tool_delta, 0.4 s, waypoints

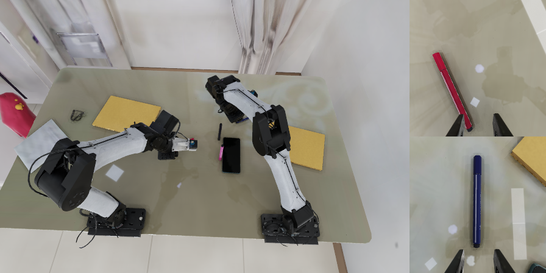R 156 814 558, 43 88 18, 41 -2 -91, 32. L -105 810 392, 29 93 24, -1 26 -97, 30. Camera 869, 1 87 49, 100 -1 0

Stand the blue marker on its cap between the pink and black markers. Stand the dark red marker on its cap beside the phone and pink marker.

R510497494501511502499 L483480489498532466499
